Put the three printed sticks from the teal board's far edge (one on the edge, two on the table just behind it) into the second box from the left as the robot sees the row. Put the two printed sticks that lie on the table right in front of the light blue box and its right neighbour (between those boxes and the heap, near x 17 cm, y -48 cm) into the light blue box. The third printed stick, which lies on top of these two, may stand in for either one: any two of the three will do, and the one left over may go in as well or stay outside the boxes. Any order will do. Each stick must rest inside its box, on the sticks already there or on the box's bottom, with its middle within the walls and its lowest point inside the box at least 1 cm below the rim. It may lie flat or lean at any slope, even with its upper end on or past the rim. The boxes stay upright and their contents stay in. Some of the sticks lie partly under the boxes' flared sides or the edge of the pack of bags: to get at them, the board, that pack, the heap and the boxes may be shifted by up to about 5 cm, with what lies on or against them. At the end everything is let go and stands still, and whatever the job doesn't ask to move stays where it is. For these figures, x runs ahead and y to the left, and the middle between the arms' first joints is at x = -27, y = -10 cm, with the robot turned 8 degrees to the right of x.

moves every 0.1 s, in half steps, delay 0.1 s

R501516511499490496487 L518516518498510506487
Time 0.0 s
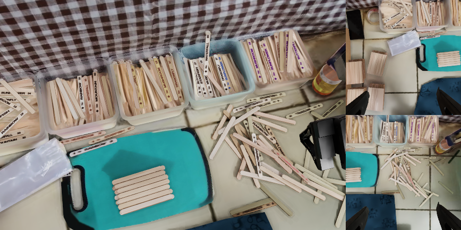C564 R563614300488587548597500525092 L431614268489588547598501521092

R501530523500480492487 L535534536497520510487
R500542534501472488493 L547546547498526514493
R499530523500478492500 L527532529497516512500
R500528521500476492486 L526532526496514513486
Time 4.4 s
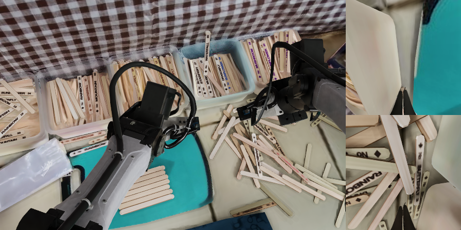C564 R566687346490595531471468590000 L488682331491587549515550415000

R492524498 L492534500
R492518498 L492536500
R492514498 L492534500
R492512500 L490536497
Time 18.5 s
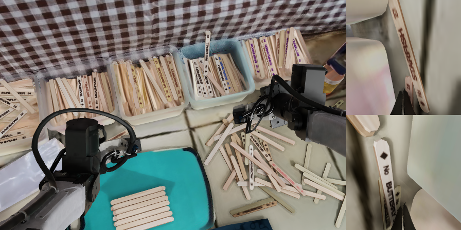C564 R562689354479576562475435571000 L456688324485574566512568427000

R514504475 L531502467
R510504482 L525502478
R508504488 L522502488
R506494493498502499500 L521492494502502494500
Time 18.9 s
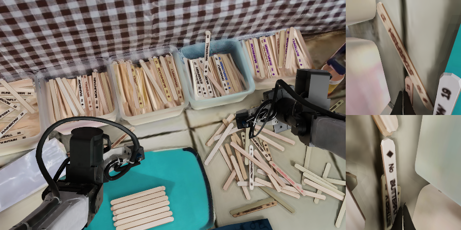C564 R563689351478576561475435571000 L457688321485574566512567427000

R506484495500502500500 L520484496504502495500
R506464500506502500500 L520464502508502494500
R507444506511502499500 L521446508512502493500
R506416523520502497500 L522416525521502492500
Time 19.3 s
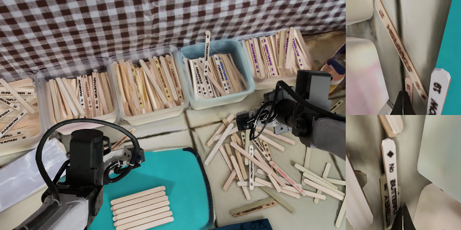C564 R563689349479577560475436573000 L457688319485575564512566426000

R506386543530502498500 L524392545529502492500
R503392545526500497500 L529394548528502491500
R499400539520498497500 L532406547521500492500
R492412533507498496514 L534414546513498491514
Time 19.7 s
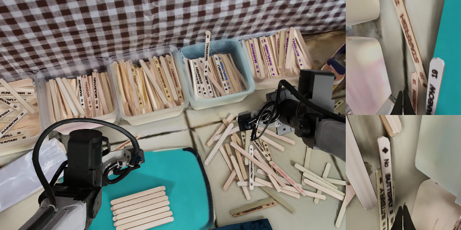C564 R564687347480579558475438575000 L458685317485576564512565425000

R486406540504496495506 L535412550509496490506
R483398545500494492500 L533412550503492488500
R474406538495492490500 L533414550498490487500
R464410537491490489506 L534422548492488485505
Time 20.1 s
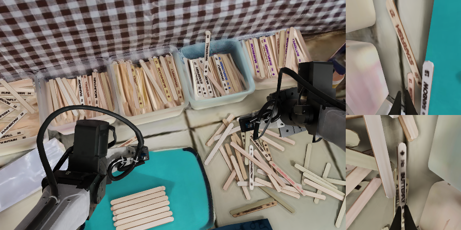C564 R564685342483589542472455585003 L461682316485584552515553417003

R463422535487492488506 L536434546490488485505
R461438532483492487505 L537446542486488483506
R462444530482492484500 L540450541482488482500
R463446533486494485506 L543450546483488480505
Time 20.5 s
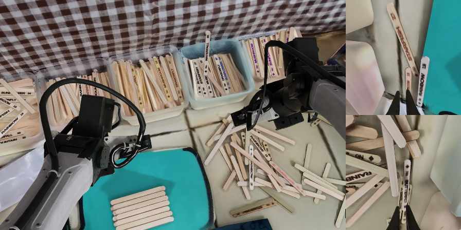C564 R559681338489598518465479591008 L462680315485594530521532408009

R463446535491496487505 L544452549485488481500
R463464535495500490508 L545456547489490480505
R463478535497502491506 L545458545491492481500
R464498531498502491510 L545472545495494482509
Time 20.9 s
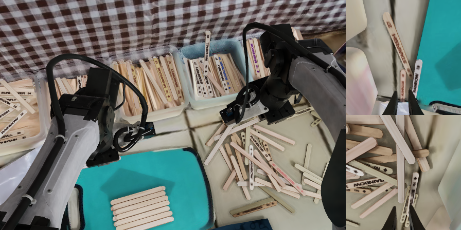C564 R555681336497600500461499592018 L465678315489599509527511404015

R464506531502502494508 L543482546501496484507
R468502532505504497500 L538488540502496486500
R473486536511504499500 L533482537506496487500
R478472539516504501500 L532484539510498488509
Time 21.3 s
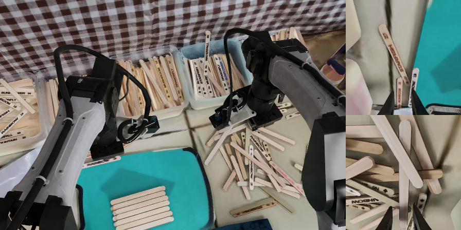C564 R552688334502600492461508592026 L468681316494600499529501404021

R479468542518502503500 L533484537509498490509
R480468540517502505500 L531488536509498490505
R480468540517500505500 L531490536509498492500
R480468540517500505500 L530488534511498493500
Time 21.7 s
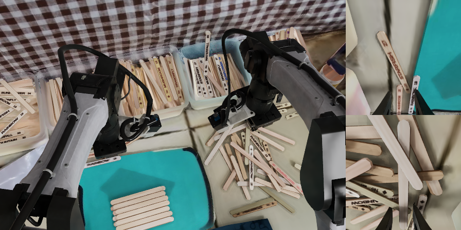C564 R552688335502600492461508592026 L469684317495600496529497404030

R481470536515500505500 L532486534511498493500
R487478523510500503500 L532486534511498491500
R492486514506502502500 L532484534511498491500
R496494507 L528478533512498493500
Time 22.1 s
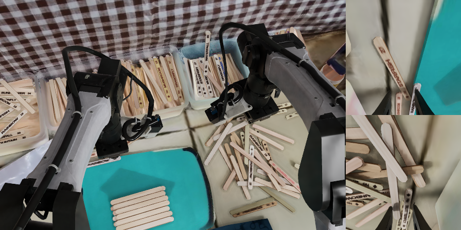C564 R550684339501600498461503592026 L470686317497600493530494405030

R497496503 L526474533514498494500
L525472535514498494500
L526472533514498494500
L526472533514498494500
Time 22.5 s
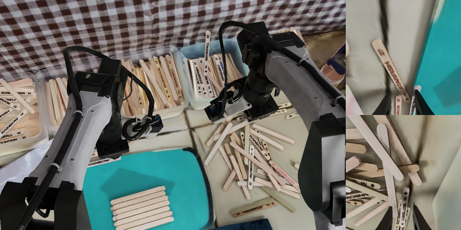C564 R550684339501600498462502592026 L471686318497600494530495405030

L520478525512500495500
L512484516509500497500
L505490510
L502490509
